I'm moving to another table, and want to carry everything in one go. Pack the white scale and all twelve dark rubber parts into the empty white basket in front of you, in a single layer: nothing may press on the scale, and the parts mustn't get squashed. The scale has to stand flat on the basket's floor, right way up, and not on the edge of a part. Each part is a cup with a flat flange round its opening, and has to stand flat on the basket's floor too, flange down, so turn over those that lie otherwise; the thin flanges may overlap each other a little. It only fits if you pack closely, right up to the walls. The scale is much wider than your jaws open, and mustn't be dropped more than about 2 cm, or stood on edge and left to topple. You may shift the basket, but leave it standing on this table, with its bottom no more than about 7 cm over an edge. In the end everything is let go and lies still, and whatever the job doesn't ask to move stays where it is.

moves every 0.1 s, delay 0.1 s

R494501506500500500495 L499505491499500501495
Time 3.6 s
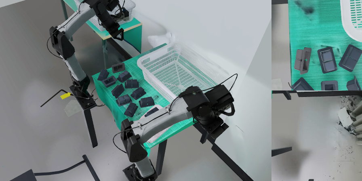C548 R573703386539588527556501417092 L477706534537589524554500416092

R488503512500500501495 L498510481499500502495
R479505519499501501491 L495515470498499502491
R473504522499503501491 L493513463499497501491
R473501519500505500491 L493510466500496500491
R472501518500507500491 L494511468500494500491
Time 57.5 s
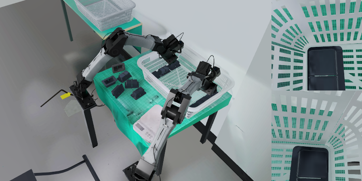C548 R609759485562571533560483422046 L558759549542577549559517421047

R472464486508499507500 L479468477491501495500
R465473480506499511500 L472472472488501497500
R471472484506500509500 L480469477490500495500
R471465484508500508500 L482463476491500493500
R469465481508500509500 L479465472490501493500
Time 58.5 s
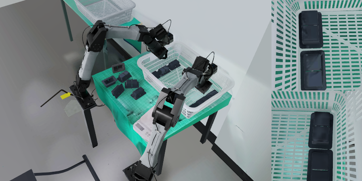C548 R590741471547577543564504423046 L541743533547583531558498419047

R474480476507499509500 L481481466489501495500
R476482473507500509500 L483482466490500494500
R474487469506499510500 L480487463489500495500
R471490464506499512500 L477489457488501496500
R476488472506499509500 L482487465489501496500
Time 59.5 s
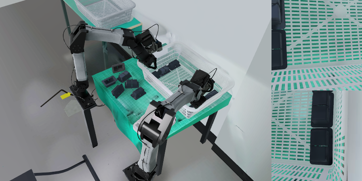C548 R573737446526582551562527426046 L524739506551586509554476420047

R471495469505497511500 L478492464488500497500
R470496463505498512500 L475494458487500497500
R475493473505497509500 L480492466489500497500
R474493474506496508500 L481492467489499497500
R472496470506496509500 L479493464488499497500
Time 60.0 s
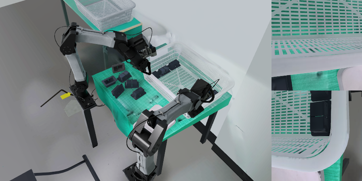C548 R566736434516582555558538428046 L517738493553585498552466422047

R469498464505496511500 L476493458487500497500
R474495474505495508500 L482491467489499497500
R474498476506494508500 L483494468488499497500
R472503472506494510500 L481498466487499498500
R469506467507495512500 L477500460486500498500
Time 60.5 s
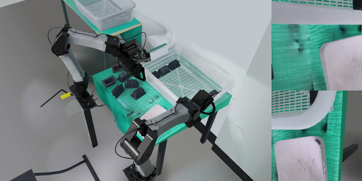C548 R558736421505581559553547430046 L509739480554583488551456426047

R474502478507494508500 L483497469488500498500
R479512488508494508500 L488510478487499498500
R483525493508493510500 L491524484486499498500
R484537492507494512500 L488536484485501500500
R487527496506494509500 L489525487488501501500
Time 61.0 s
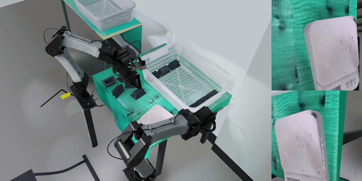C548 R552742411493577563547558434046 L504745470557578476548444432047

R484528504505495508500 L495522486490501500500
R485527511506496506500 L503521485491501498500
R482532511504497508500 L503527486492501501500
R480529510502497509500 L500531487493501504500
R483518506501498508500 L498520489494501503500
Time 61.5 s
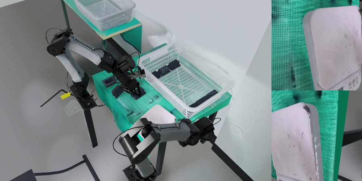C548 R551755413487573567547564439046 L505756466559574468546436438047

R484513507501499507500 L499513488496501502500
R485512508501500505500 L502510487497501501500
R483513508500500505500 L503511487497500502500
R483512506499500506500 L502511491498499503500
R485511505499500506500 L502509493
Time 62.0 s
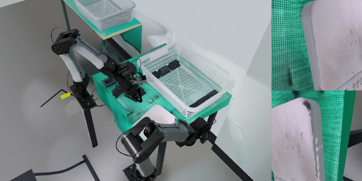C548 R548760416485572568546566441046 L506762462558573464545435439047

R487511504499500505500 L502508494
R487511503499501505500 L502507493
R487511503499501504500 L502508494
R488510502498500504500 L502507496
R489508500498500504500 L500505498
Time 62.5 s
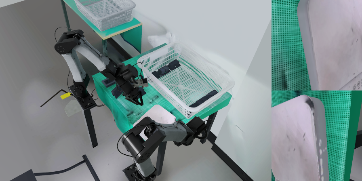C548 R546762419484571569545567442046 L507765459557573463545434440047

R491507499498500503500 L500503499
R492506498498500503500 L500502499
R492506498498500503500
R492506498498500503500
R493506498498500503500
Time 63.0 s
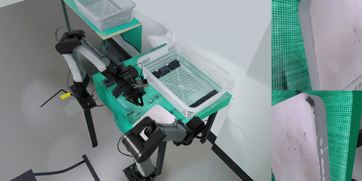C548 R545762419483571569545568441046 L507765459557574463546434440047

R494505498
R496503499
R498501499
hold
hold
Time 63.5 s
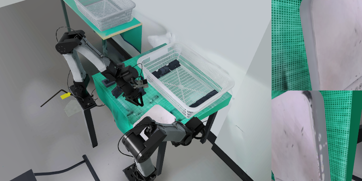C548 R544764419481571568543568440046 L507766459557574464547435441047

hold
R496507506 L504506494
R492514512 L508511488
R492513510 L506511490
R492513508498502502500 L506510492
R495512509 L509506492
R494512510 L510507490
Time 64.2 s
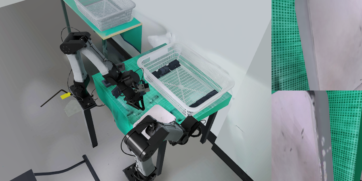C548 R541768423481571568545568441046 L509770455556574463547435440047

R494512507 L510505491
R497507505 L509499494
R498505504 L511495495
R498504506 L513493494499500497500
R497505506 L514494493
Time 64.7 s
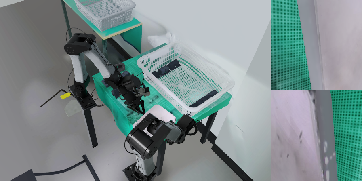C548 R539771425481572567544567440046 L509775453555576464548436440047

R497505506 L515493492499500497500
R497505506 L516492491499500496500
R498504505 L515491493499499496500
R499502503 L513490495499499497500
L512489497499499497500
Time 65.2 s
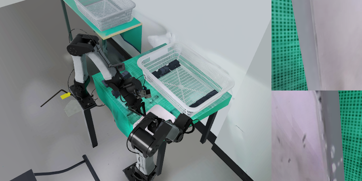C548 R537773428481572567543567440046 L511777451555576464548436439047

L512489497499500497500
L511489497499500497500
L511490497499500497500
L508492498
L504496499
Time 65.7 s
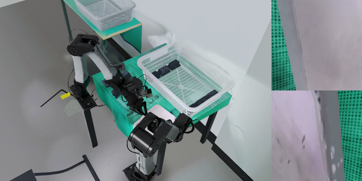C548 R537773428481572567543567440046 L513774450556574463547435440047

L501498500
hold
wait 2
R498500503 L503499497
R495500507 L505498493
R493499509 L507496490
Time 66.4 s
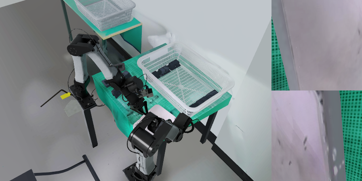C548 R537773429482572567544567440046 L514773449557573463546434440047

R493498508 L506496490
R490497506 L500498492
R485496504 L497496490
R479495500503497503500 L490496488
R472494497503496504500 L484496486
